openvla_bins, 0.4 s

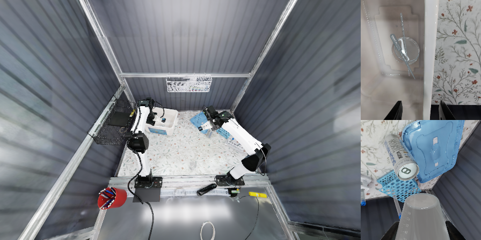R 255 26 785, 25 8 97, -39 -90 18, 50. L -226 23 867, 2 51 86, -20 84 -50, 40. Camera 902, 0 -63 -77

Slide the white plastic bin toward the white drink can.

128 128 128 128 128 128 124 129 143 144 127 129 129 114
